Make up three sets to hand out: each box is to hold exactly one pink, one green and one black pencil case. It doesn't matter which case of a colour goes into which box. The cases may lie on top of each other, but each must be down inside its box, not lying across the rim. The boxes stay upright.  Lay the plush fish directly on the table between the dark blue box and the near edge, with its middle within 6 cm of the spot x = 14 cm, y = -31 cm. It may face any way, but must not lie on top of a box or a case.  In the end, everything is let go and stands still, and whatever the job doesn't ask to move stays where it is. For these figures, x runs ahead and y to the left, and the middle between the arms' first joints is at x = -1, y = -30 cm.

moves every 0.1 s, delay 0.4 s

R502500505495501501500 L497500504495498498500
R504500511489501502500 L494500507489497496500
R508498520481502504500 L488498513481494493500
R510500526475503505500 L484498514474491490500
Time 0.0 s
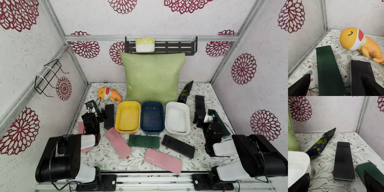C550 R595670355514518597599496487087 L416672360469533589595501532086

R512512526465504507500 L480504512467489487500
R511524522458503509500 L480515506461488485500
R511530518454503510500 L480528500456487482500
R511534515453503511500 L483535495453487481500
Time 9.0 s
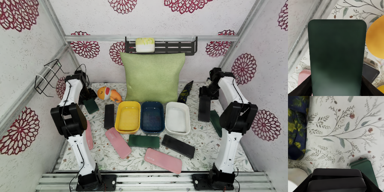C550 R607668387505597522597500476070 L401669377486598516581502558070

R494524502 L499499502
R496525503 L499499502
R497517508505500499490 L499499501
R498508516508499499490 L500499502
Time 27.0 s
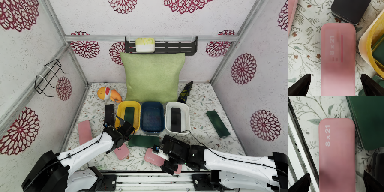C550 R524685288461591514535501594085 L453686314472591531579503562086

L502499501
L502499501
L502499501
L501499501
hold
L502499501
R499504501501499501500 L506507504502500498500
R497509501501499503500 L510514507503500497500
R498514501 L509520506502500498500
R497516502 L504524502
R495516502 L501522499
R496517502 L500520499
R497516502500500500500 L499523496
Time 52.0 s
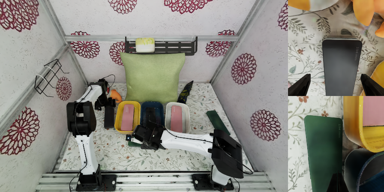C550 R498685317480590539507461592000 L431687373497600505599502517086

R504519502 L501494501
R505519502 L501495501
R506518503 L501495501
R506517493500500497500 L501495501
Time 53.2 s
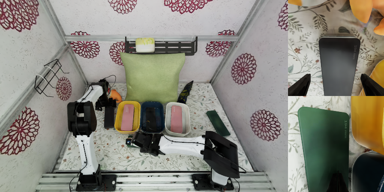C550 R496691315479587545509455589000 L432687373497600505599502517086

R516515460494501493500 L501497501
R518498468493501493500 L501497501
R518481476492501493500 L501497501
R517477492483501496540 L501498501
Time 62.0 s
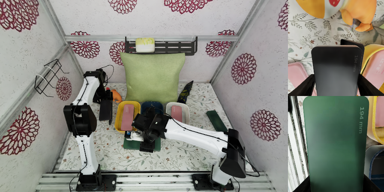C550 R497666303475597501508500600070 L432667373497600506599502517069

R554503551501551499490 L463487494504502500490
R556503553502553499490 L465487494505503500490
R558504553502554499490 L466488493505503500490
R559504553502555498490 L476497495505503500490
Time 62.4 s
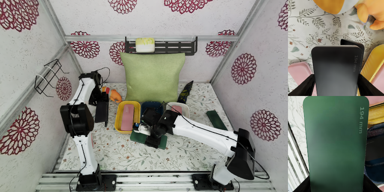C550 R507666311476597506533503594070 L423670370497600503598502518069

R559504553502555498490 L485504498506503500490
R560504552501554498490 L498508502506503500490
R560504552501554497490 L505507507507502500490
R554510548500550497490 L510500511508501501490
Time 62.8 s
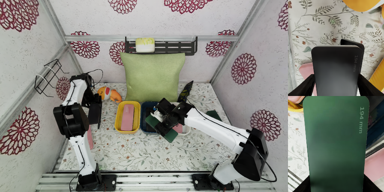C550 R525665328482597517576503565070 L412672368497600502598502518069

R549519543500545496490 L514496511508501501490
R534529527499531496490 L516494510507500501490
R520533517500520496490 L517492509506499501490
R507535512502510497490 L516491509506498502490
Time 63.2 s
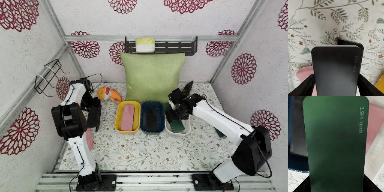C550 R544664344492597525599504517070 L411679366500600501599500517069

R503540509502506497490 L516492508506498502490
R503541509501504497490 L515495507505498501490
R503538509501503496490 L513497506505497501490
R503534508502503496490 L512498507505497501490
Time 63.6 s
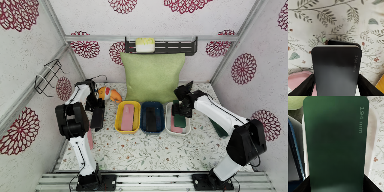C550 R554670352500597525599503487070 L417683367500600502599500514069

R504532506501503496490 L511501507505497501490
R505525504501503496517 L510502507505498502490
R505518504500502496517 L509505507505498502490
R505498503500502496513 L507508507505498502490
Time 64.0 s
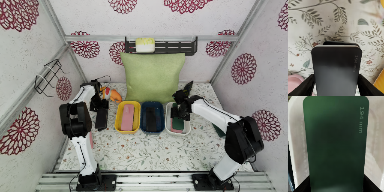C550 R554679352500597524599503484070 L423686368500600502599500514069

R506482502499502495500 L505509507505498501490
R523465500499500495500 L503511507504498501490
R540454499500498495500 L502512508504498501490
R569467494499494495500 L501508507503498501490
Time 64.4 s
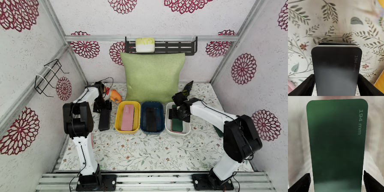C550 R554683353500597525599504484085 L427690368499600503599500514069

R586483491498491495500 L500507504
R592500489496486496500 L500504501501498500518
R589511486494482496500 L500503500500499500518
R584512489495480497500 L500493500500499500513
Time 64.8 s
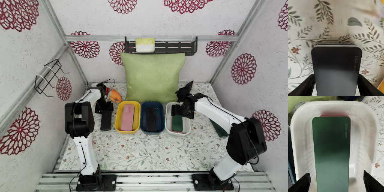C550 R560672354500596527599504484085 L429693370498600506599501515069

R581509491497478498500 L499482502
R580510492497478498500 L499476502
R579512494497477499500 L499471502
R559532499497480500500 L500477501
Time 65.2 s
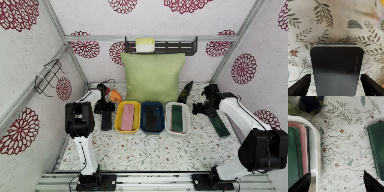C550 R592667353502596527599502488085 L429694370498600507599501515086

R539552499497482501500 L500482499
R513558500497486501500 L500485499
R501555502498490501500 L500486501
R500536504500494501500 L500486502
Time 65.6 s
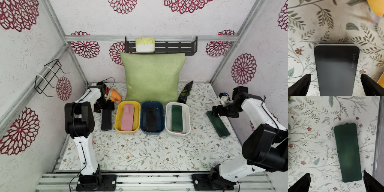C550 R621668350500596527600500500085 L429690371498600506599501515086

R501521506501497500500 L499486503
R501513505 L499486503
R500513501 L500486503
R499514499497500502500 L499486503
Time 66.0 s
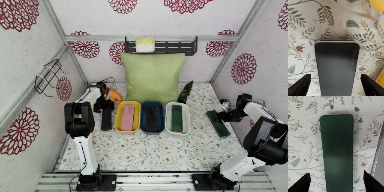C550 R627682348496597524599501511085 L429690370498600505599501515086

R498515497497500502500 L499486503
R498514497496500502500 L499486503
R498512497497500502500 L499486503
R498510498497500502500 L499486503503499500500
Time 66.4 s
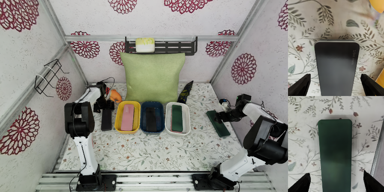C550 R628682350497596528599499513085 L429690370498600505599501515086

R498510498497500502500 L500486503
R498510498497500502500 L500488503
R498510498497500502500 L499490503
R498510498497500502500 L499491502
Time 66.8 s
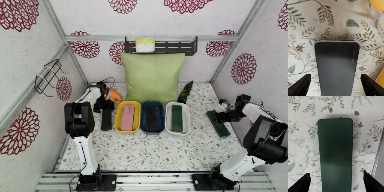C550 R628683350497596527599499513085 L429689370498600504599501515086

R498510498497500502500 L499491502
R499508498 L499491502
R499504499 L499491502
L499491502
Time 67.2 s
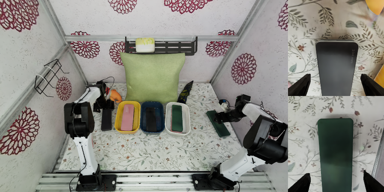C550 R628684350497596527599500513085 L429688370498600505599501515086

L499491502
L499491502
L499492503
L499494502
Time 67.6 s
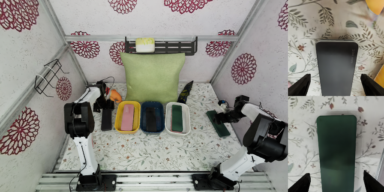C550 R627686350495597525599501513085 L429688370498600505599501515086

L500498501
hold
hold
hold
R502506503501500499500 L500508501501500500500
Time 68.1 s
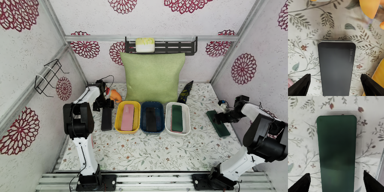C550 R627686350495597525599501513085 L429686371498600507599501516086

R504512507502500499500 L499514503
R503518506 L500521502
R502522504 L500525501
R501521501 L500527500
R501518502 L500526501
R501516503 L500526501
R501515503 L499527501
